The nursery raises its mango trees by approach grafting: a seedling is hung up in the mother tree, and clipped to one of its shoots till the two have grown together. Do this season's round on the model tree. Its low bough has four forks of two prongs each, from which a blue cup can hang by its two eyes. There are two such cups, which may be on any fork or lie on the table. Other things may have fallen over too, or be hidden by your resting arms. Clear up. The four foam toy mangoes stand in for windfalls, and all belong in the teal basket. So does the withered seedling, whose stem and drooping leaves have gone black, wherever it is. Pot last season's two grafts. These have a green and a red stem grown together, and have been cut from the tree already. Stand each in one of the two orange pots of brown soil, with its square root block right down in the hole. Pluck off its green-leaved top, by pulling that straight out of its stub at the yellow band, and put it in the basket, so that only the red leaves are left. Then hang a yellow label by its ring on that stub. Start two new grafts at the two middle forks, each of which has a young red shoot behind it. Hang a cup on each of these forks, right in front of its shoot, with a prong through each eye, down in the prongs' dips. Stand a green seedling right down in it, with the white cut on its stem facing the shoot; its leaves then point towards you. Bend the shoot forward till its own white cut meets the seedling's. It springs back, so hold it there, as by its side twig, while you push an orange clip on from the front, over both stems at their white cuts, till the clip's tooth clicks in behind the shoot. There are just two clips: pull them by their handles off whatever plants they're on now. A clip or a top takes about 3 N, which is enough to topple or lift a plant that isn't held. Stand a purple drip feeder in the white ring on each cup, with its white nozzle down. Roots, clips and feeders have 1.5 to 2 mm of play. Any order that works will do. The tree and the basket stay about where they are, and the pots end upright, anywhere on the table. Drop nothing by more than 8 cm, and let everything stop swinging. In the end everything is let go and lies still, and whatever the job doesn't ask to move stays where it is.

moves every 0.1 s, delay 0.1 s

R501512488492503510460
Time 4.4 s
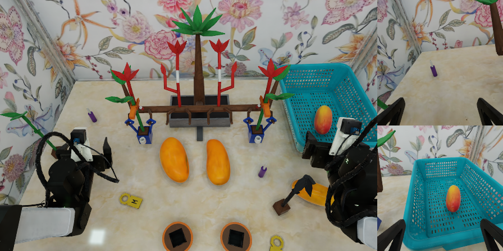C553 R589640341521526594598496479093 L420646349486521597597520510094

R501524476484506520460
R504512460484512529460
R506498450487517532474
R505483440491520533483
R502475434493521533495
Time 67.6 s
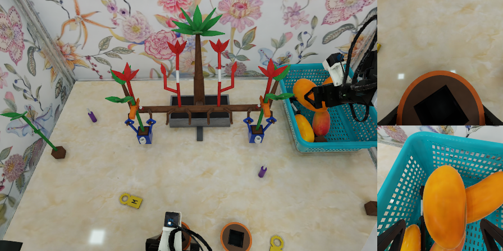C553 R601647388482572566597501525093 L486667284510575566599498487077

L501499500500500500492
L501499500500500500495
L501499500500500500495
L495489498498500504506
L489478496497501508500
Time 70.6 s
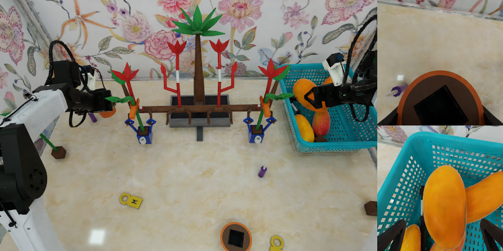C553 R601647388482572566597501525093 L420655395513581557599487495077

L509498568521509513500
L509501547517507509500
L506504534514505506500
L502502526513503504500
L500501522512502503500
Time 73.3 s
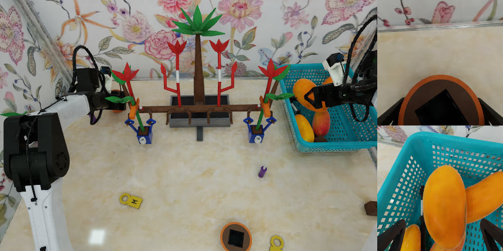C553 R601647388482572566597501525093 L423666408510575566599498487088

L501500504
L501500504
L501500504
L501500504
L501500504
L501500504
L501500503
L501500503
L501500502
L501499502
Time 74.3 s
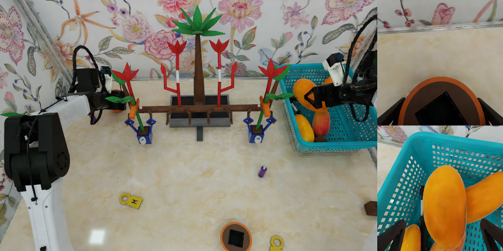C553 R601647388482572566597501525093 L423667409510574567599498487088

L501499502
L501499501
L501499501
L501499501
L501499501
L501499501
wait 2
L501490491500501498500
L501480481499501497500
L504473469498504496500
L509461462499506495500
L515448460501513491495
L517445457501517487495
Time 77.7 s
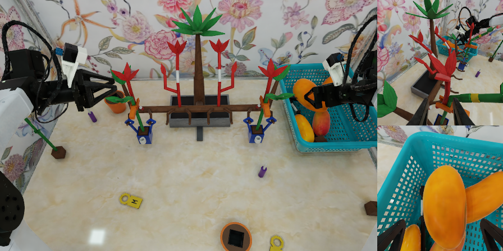C553 R601647388482572566597501525093 L446606363592523532536488407029

L501494490496501497500
L501494490496501497500
L501493491497501497500
L501493491497501497500
L501493491498501497500
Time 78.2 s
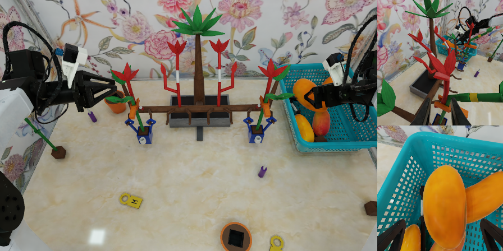C553 R601647388482572566597501525093 L446606362592524532536486408027

L501493491497501497500
L501493491497501497500
L501493491497501497500
L501493491498501497500
L501493492498501497500
L502493492498501498500
L502492492498501498500
L502492492498501498500
L501492493
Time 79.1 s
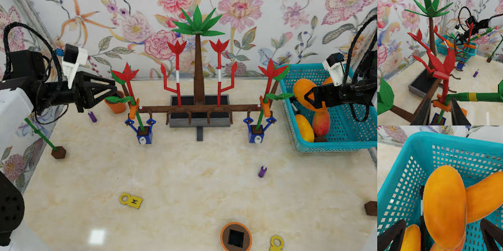C553 R601647388482572566597501525093 L446606362592524532536484408027

L501491493
L501491494
L509487497503501497500
L517483500505501497500
L523488502504501498500
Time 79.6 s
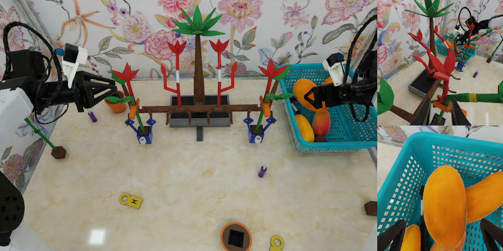C553 R601647388482572566597501525093 L447606362592523532536485408027

L526493504502500500500
L522502505499499500500
L518512505496499500500
L510510502496499499500
L504506501
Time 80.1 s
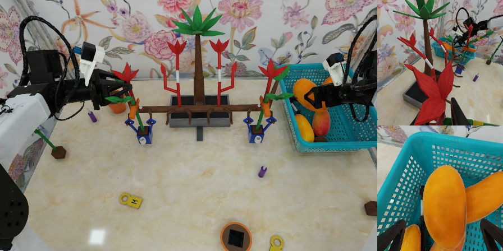C553 R601647388482572566597501525093 L457607364593522529533486407027

L501505500
L500505499
L500503498498499500500
L499502497
L499502497
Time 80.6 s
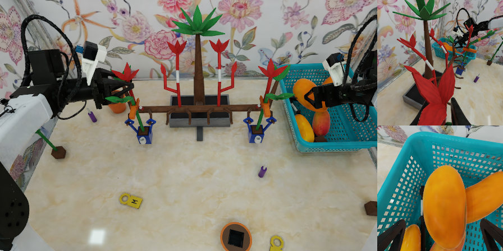C553 R601647388482572566597501525093 L457607364593522530534486407027

L499502497
L499502497
L499502497
L499502497
L500501497
L500501497
L500500497
L500500498
L500500498
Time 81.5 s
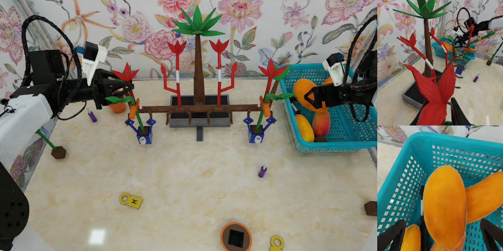C553 R601647388482572566597501525093 L457607364593522530534484407027

L500500498
L500500498
L500500498
L500500498
L500499498
L500498498
L500498498
L500498498
L500497498501500500473
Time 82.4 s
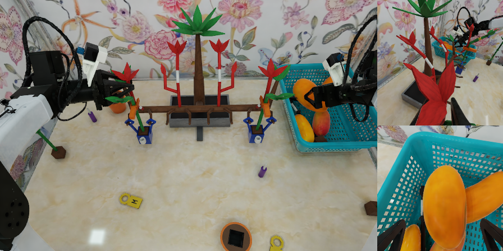C553 R601647388482572566597501525093 L457608364593523530534484407027

L501497498501500500473
L501496498501500500490
L501496499501500500492
L500496499501500500492
L500496499501500500492
L500496499
L500496499
L500496499
L500496499
L500496499
L500496499
L502478493502502499492
L504460487502504497492
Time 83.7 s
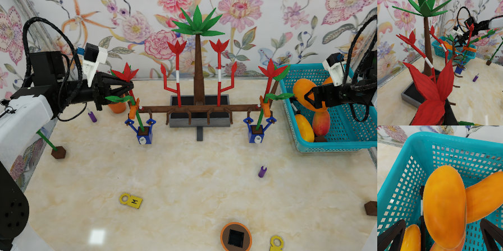C553 R601647388482572566597501525093 L457608364593523530534483407009

L504456490501504497492
L503457495501504497492
L503461496500503497492
L503466495498503497492
R492488494504495503460 L503468495497503497492
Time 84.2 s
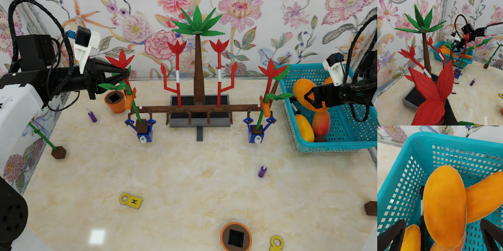C553 R601647388482572566597501525093 L457595363593522530534484407009

R484475487509490506460 L502467496496503497492
R472465470512485510460 L502468498496502497492
R463456459516481511478 L501472499496502497492
R454454450518478511487 L501474504496500498492
R449456447520476510500 L501473509497497498492
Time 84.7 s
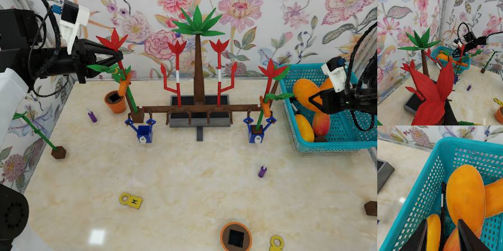C553 R590639375465564569592508539033 L457580362593522530534485407009

R447460446521475509500 L516465498501500497492
R448464445522475508500 L531460485504502496492
R447465445524474506500 L551473472502509494492
R445466444526473504500 L563483461501515492492
R444466445528473502500 L565502463500517491492
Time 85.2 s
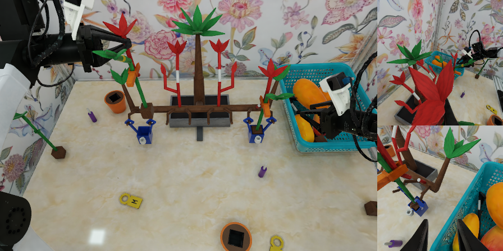C553 R571627352443544569578502563033 L470572355595518524527481406009

R445467445530473500500 L563516471499517492492
R446468448531473498500 L560524478499514492492
R448469450531474497500 L559523480501512492492
R449471455531474496500 L559524480502511492492
R451473458531475496500 L559524481503511492492
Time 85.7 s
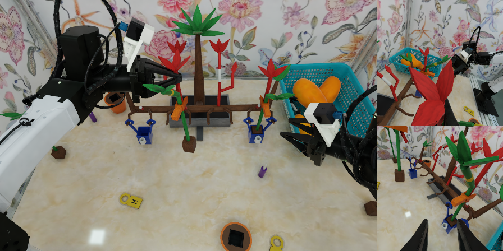C553 R549616332423523559554474580033 L495588342599513501505468405009

R452475463530476497500 L557525480503510492492
R453476466528478498500 L556531481501509492492
R456476477524482499500 L548534484499507494492
R460475488521486499500 L541530487498506495492
R470481495515490500500 L528518493500503496492
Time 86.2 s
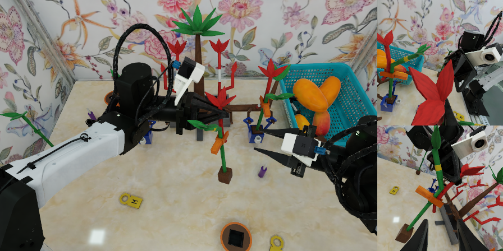C553 R529607319409509539529446579033 L516603329598508484488463408009

R477486501510493500500 L519511497501501496492
R488490505507497500500 L510505501502500497492
R494493506504499500500 L506503504502499498492
R498495507503501500500 L504503505
R498496507 L504503505
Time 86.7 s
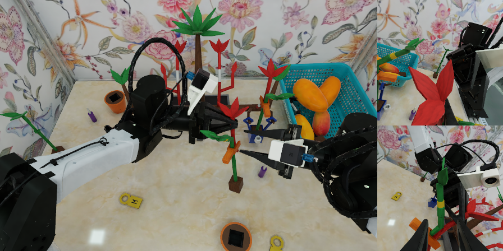C553 R524604318406507533523441577033 L520605328598506482485463408009

R498500504501500500500 L504503505
R498504500499499499500 L504503505
R498504500 L504504505
R498504501 L504503505
R499504501 L503503505
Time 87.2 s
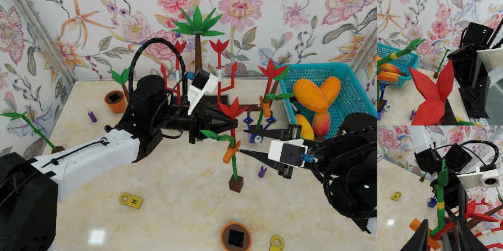C553 R524604318406507534523440577033 L520606328598506483486463408009

R499503502 L503501503
R499503502 L503500503
R499503501 L503500503
R499503501 L503500503
R499503502 L503500503
R499503502 L503501503
R499503501 L503500503
R499503501 L502500503
R499503501 L502499502
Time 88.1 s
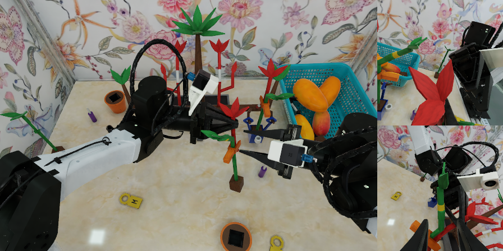C553 R524604318406507534523440577033 L520606329598506483486463408009

R499503502 L502499502
R499503502 L502499502
R499503502 L502499502
R499502502 L502499502
R499502501 L502499502
R499502501 L501498501
R499502502 L501498501
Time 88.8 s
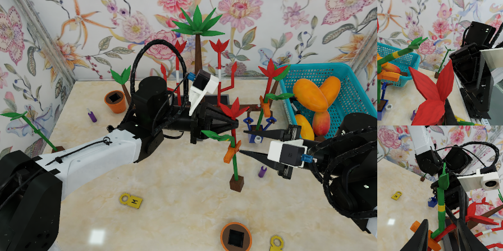C553 R524604318406507534523440577033 L520606329598505483486463408009

R499502502 L501498501
R492497509502503499500 L501500502500500500492
R485493516504506499500 L502502503
R477492517503506499500 L502502503
R474492516502505500500 L501500502
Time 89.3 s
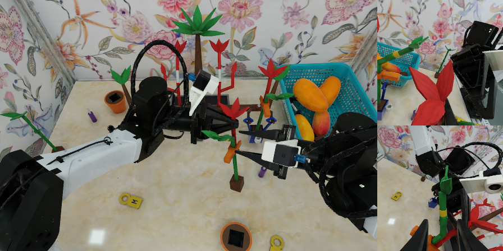C553 R519604319406509534522440577033 L521607329598506483486462408009

R476494513502503500500 L501498501
R479497512501502501500 L501496501
R488496511 L500496501
R494494509 L500496501
R498491508501502502500 L501496501
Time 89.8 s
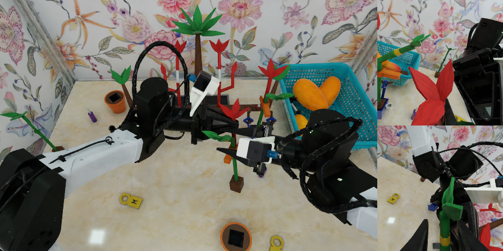C553 R512606321407510534521439577033 L521608329598506483486462408009

R499491507 L501496501
R499495503501500501500 L501496501
R500499499 L500496501
L500496501
L500496501
L500496501
L501496501
L501497501
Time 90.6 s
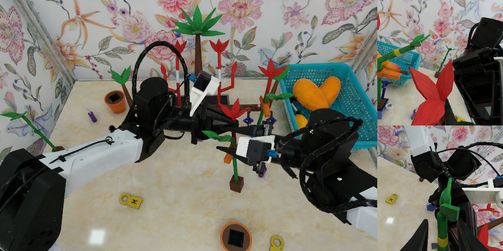C553 R512605321407509534522439576033 L521607329598506483486462408009

L500498501
hold
hold
hold
hold
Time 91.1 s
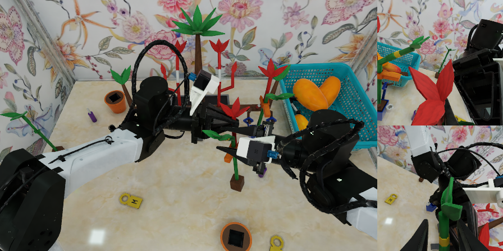C553 R512605321407509535522438576033 L521607329598505483486463408009

hold
R500501500499500499468
R500501500499500499468
R500501500499500499487
R500501500499499499490
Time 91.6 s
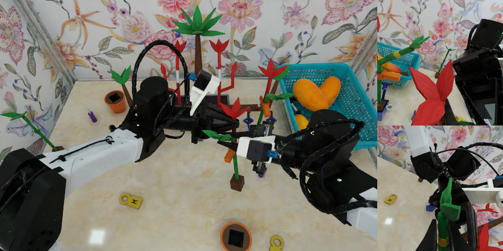C553 R512605321407509535523438576011 L521607329598505483486463408009

R500501500499499499490
R500501500499499499490
R498490497502497501490 L500504501498498502492
R496479495504495503490 L500509502497497503492
R495476493506495504490 L500513504496496504492
R494472491507494504490 L500516506495495504492
R493470490508494505490 L500518507495495504492
R493468489508494505490 L500518507495495504492
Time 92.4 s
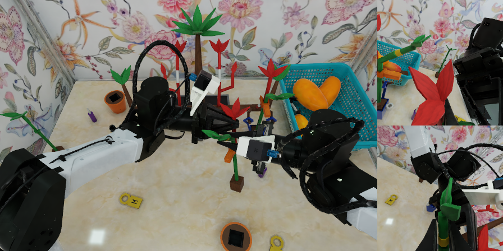C553 R511603320406507533522438575011 L521608330599506485488462408009

R495475492504497503490 L500517504496497504492
R496482497500501501490 L499515502496498503492
R495483496 L499512500497499503492
R494482496 L499511499497499503492
R494480495 L499511499497500502492
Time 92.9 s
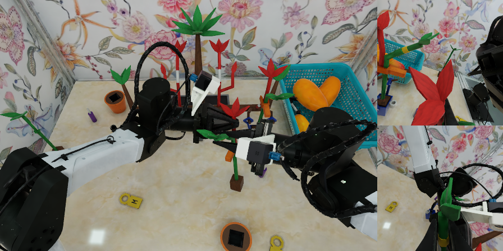C553 R508597316405505531521437575011 L521610332599507487491460409009

R493478495 L499510499498500502492
R493477493501501501490 L498493494502502499492
R493476493 L498475488507505496492
R495479495501501501490 L497472488507505495492
R496481496501501501490 L497471487508505495492
